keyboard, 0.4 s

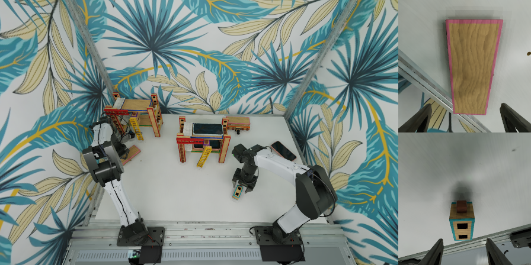R 217 826 311, -11 96 -24, 87 -2 -48, 53. L -431 835 511, -3 100 3, 77 4 -63, 85. Camera 896, 1 78 62, 100 -2 0

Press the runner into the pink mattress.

-
